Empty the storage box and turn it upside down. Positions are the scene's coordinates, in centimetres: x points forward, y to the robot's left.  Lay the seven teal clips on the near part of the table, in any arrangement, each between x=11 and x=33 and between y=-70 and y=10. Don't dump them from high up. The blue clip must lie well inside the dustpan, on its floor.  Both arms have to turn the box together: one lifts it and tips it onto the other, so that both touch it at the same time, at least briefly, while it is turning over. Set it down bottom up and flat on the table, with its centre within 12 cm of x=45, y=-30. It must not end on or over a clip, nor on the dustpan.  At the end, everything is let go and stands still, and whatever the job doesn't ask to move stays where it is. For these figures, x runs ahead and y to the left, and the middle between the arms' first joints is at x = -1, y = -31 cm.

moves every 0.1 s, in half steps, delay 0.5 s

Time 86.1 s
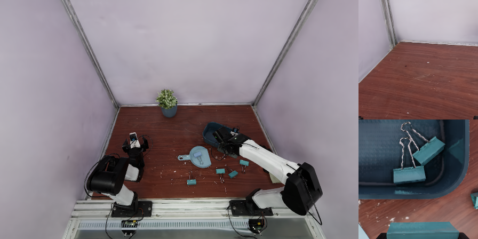C550 R571693348528586542586497449050 L426685374466509594594511533087

R493558517508502503500
R494536516508502503500
R497520512
R500510507
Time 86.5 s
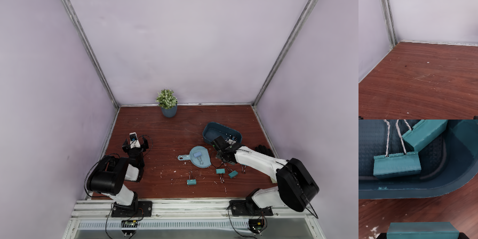C550 R573709346530586541585495448050 L426685374466509594594511533087

R503508502
R505510496
R506512494
R506512494
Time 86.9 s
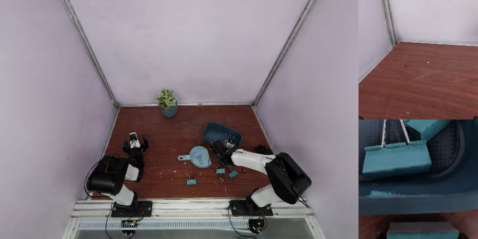C550 R572715348528585544585499447050 L426685374466509594594511533087

R505510496
R502504497
hold
hold
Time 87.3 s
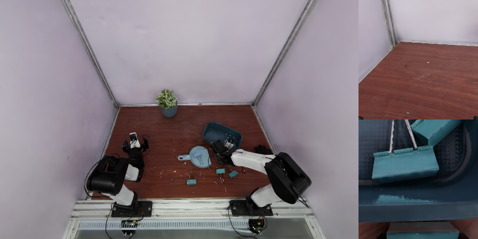C550 R571715349528585545585500447050 L426685374466509594594511533087

R501500498498500499515
R501500498498500499515
R501500498498500499510
hold
